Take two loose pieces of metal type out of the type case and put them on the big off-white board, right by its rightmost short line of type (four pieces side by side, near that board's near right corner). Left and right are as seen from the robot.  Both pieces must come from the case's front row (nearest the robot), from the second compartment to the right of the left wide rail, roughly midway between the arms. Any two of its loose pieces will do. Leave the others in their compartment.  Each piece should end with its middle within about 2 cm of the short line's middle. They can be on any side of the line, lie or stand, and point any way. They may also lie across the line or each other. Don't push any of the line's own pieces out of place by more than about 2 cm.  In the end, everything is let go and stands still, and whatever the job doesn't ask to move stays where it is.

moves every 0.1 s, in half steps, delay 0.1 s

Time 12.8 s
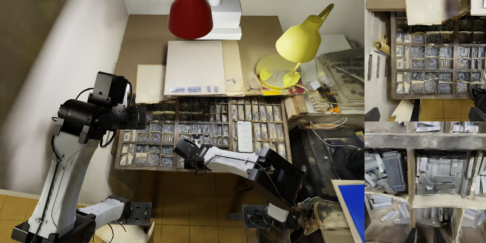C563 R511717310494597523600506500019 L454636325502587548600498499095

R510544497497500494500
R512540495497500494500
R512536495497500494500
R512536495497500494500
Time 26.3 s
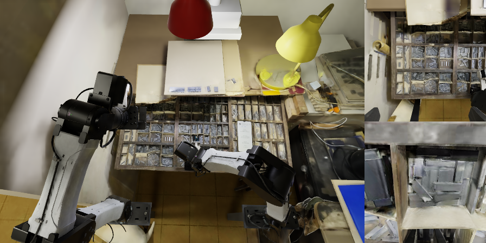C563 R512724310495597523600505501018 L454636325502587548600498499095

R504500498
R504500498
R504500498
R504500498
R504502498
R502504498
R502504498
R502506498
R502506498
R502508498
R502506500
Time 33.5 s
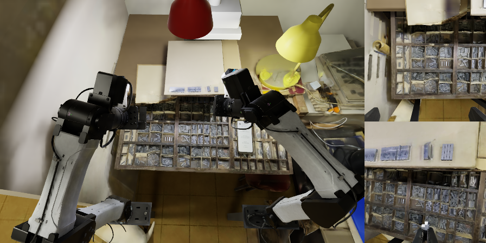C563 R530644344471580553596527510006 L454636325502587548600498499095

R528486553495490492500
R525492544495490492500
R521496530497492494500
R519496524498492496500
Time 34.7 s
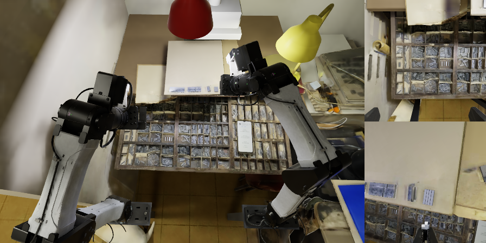C563 R535642359472582550596525514006 L454636325502587548600498499095

R510494495
R508494495
R510494497
R508494497
R508494497
R506494497
R506494497
R506494497
R506500501500500498500
R505508508498500498500
R504518516494502497500
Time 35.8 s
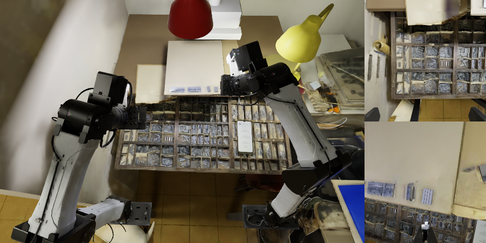C563 R535642359472582550596525514006 L454636325502587548600498499095

R502528522491502495500
R503532524491502495500
R504532520489502495500
R505524513492502497500
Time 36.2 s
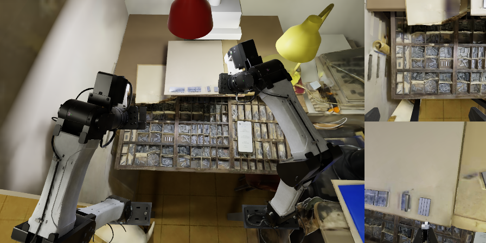C563 R535646363474584547596523512006 L454636325502587548600498499095

R503518512494500497500
R504514504
R502508504
R504506500
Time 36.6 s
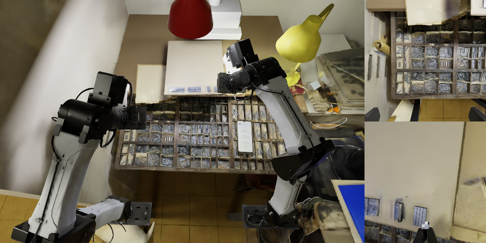C563 R535649365475586545597523511006 L454636325502587548600498499095

R504502500
R504502500
R504502500
R504502500
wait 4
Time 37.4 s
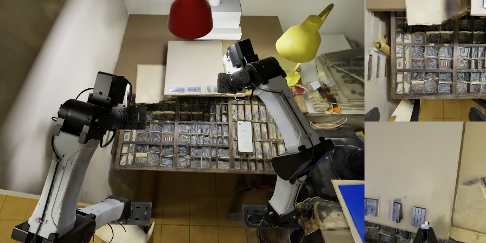C563 R535649365475586544597522511006 L454636325502587548600498499095

hold
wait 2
R498504502498502500500
R498508504
R498514504496502498500
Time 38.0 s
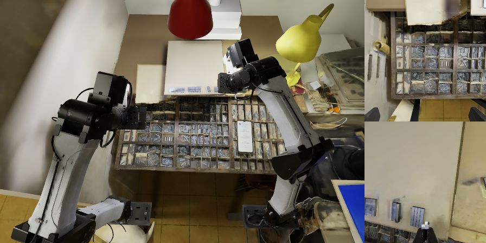C563 R535650365475587544597522511006 L454636325502587548600498499095

R498516504
R498514502
R500510500498502498500
R500506500
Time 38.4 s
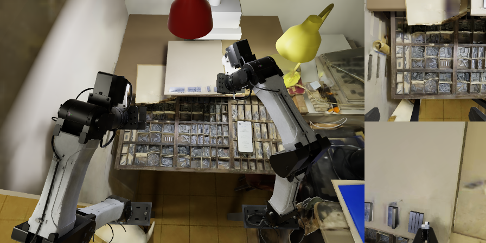C563 R535652366476587542597522510006 L454636325502587548600498499095

R500506500
R500506500
R500504500
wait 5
R498502498498502500514
R498502498498502500507
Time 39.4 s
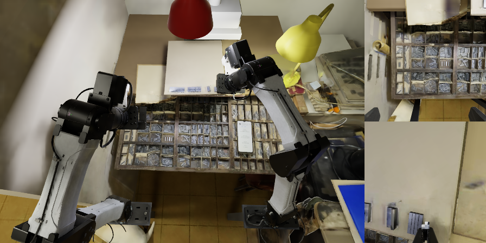C563 R535652366476588542597521510008 L454636325502587548600498499095

hold
hold
hold
hold
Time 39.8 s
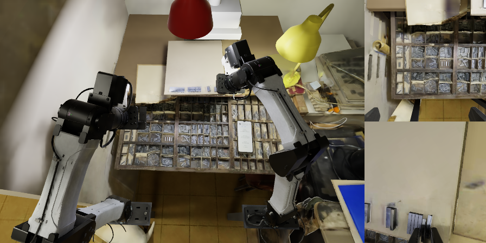C563 R535652366476588541597521510013 L454636325502587548600498499095

hold
R500490500502502500500
R502482498504500500500
R504468496508500499500
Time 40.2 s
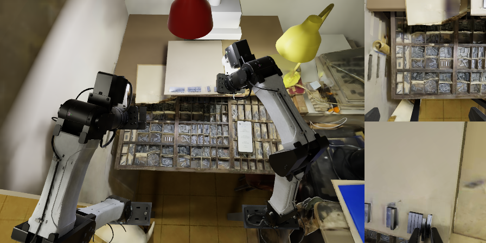C563 R535652366476588542597522509013 L454636325502587548600498499095

R507458491510500499500
R511448475510500499540
R516436460508500499540
R520436442508500499540
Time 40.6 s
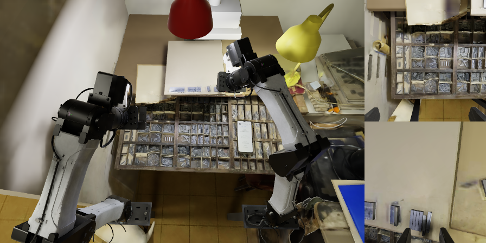C563 R536649365477587543597521509053 L454636325502587548600498499095

R523438431508500501540
R523450433506500501534
R520466442504500500514
R512482461
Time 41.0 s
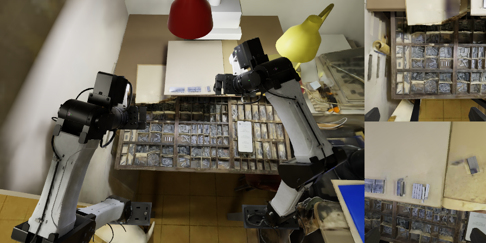C563 R539640356476586546597522510094 L454636325502587548600498499095

R509494469
R506496479
R506492483
R504488485
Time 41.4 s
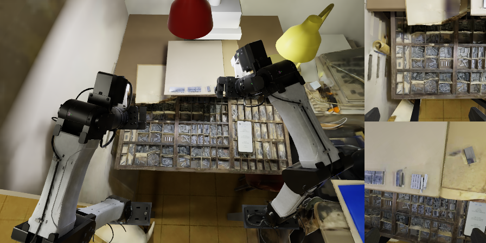C563 R540641354477587545597521509094 L454636325502587548600498499095

R505486487
R505486487
R505486487
R505486487
R505486487
R503488488
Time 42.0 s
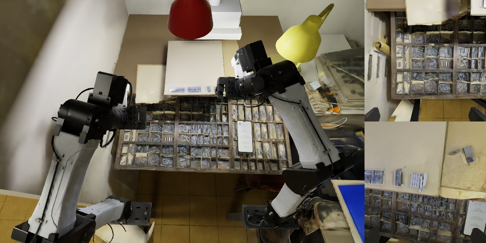C563 R540641354477586545597521509094 L454636325502587548600498499095

R503492490
R501494492
R501494494
R501492494
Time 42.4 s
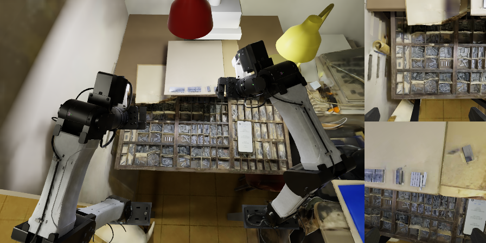C563 R540640353477586545597521509094 L454636325502587548600498499095

R501492494
R501492494
R501492494
R501492494
R501494494
R500494496
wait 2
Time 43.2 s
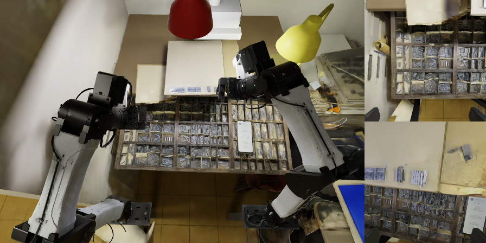C563 R540639352477586546597521510094 L454636325502587548600498499095

hold
hold
hold
hold
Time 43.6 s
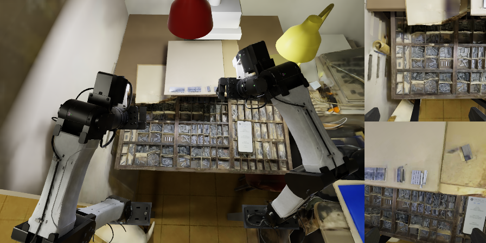C563 R540639352477586546597521510094 L454636325502587548600498499095

hold
hold
hold
hold
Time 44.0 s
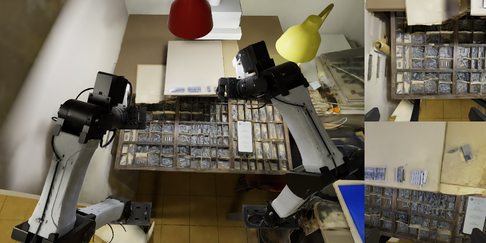C563 R540639352477586546597521510094 L454636325502587548600498499095

hold
hold
hold
hold
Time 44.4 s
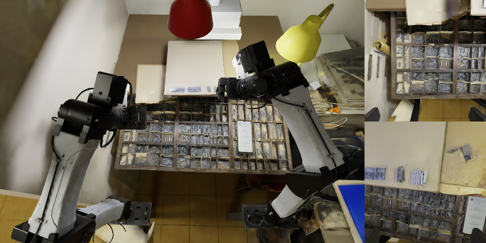C563 R540639352477586546597521510094 L454636325502587548600498499095

done
